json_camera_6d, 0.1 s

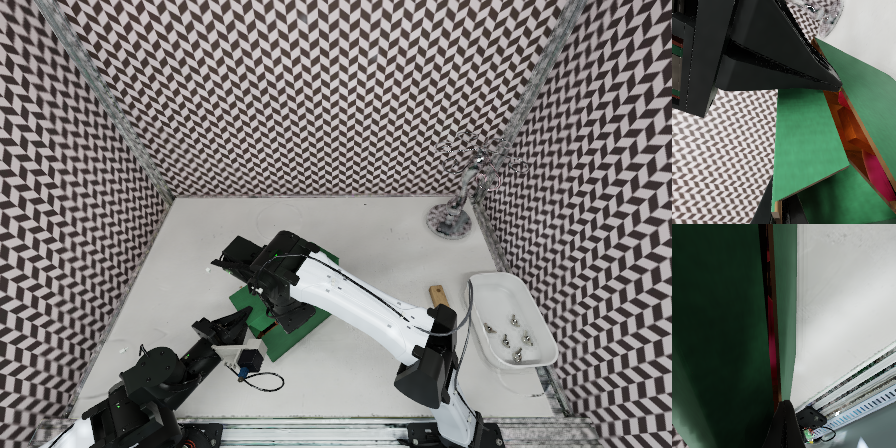R -97 188 618, -7 54 84, 64 67 -37, 0. L -183 182 608, 54 -57 62, 27 81 51, 4. Camera 797, -1 -64 -77
{"right": {"position": [-0.097, 0.188, 0.618], "rotation": [0.764, -0.511, 0.393, 0.641, 0.671, -0.374], "gripper": 0.000}, "left": {"position": [-0.183, 0.182, 0.608], "rotation": [0.798, 0.110, -0.592, 0.268, 0.815, 0.514], "gripper": 0.004}}

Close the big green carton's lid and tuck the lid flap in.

{"right": {"position": [-0.124, 0.158, 0.630], "rotation": [0.774, -0.491, 0.399, 0.609, 0.749, -0.261], "gripper": 0.000}, "left": {"position": [-0.162, 0.192, 0.595], "rotation": [0.712, 0.178, -0.679, 0.244, 0.844, 0.478], "gripper": 0.000}}
